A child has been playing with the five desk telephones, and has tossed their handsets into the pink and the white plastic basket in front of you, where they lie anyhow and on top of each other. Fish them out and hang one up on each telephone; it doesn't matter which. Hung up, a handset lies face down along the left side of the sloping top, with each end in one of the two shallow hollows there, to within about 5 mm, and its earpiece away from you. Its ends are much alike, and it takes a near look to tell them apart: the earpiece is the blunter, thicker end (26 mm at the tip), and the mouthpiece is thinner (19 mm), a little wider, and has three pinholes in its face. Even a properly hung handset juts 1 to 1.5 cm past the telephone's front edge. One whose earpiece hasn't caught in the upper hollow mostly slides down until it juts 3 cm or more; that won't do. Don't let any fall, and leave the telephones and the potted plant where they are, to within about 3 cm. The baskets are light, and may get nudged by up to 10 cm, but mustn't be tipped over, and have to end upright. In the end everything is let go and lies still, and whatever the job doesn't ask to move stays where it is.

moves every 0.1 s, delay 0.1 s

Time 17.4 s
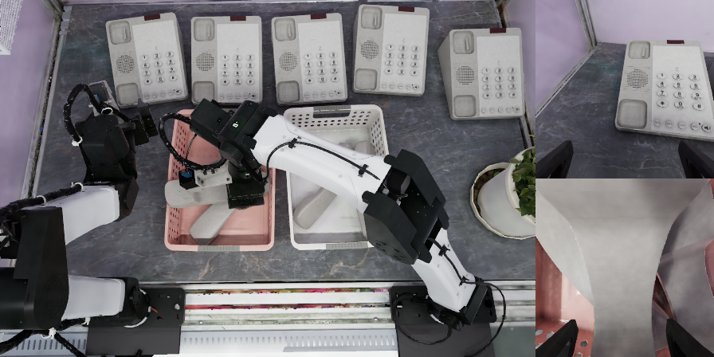C572 R481687302484598486481511598078 L416676345471538588595505529094

R500501500500499500460
R500501500500499500460
R500501500500500500460
R500501500499500500460
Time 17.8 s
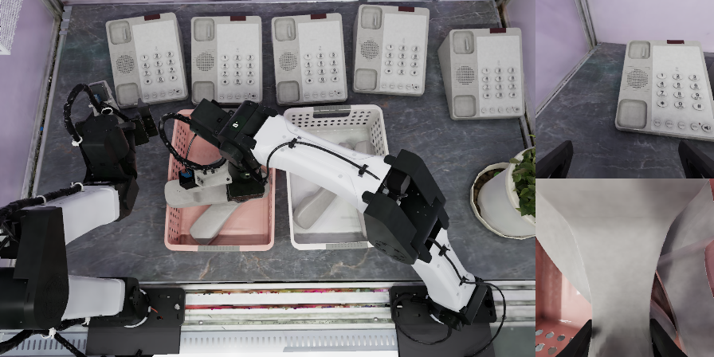C572 R481687302484598486481511598048 L416676345471538588595505529094

R500501500499500500460
R500501500500500500460
R503494498498500498490
R506487495497500496490
R507478494497500495490
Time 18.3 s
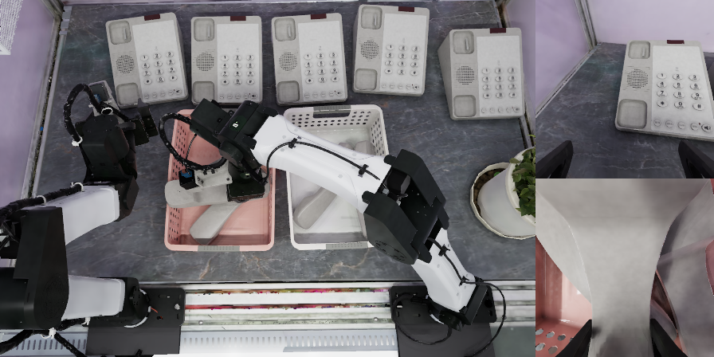C572 R481686302485598486481511598048 L416676345471538588595505529094

R505474494497500495490
R497460505499496506490
R489448514500492517490
R499442535503489527490 L501485512507502487500
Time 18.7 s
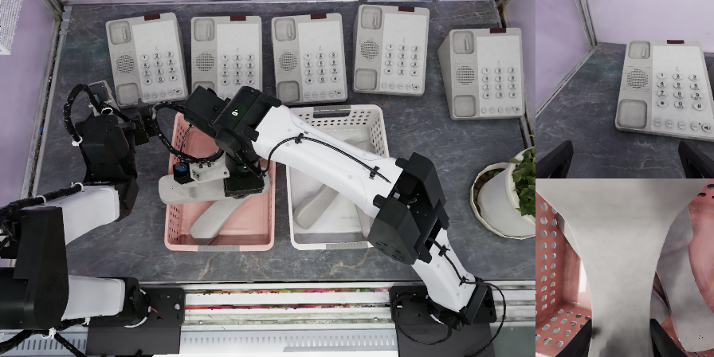C572 R480675301483597485479511597048 L416676345471538588595505529094

R511436552507487535490 L502469523513504474500
R508438566513487540490 L511456531517508461492
R495442569519485544490 L520446533519513453492
R469455563523482545490 L537452524515519448492
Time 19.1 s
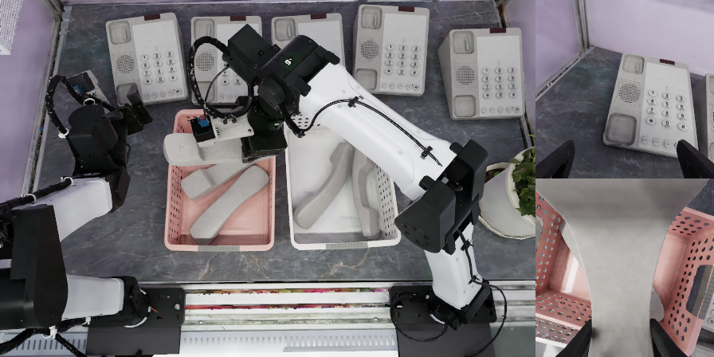C572 R485659318456589488472498596048 L416670351481534592594481527088

R452467557525480544490 L548461515509524446500
R445471554526479544490 L558470505502527446494
R445477557527480543490 L562473498498530447500
R452482556529480541490 L563472490493531448500
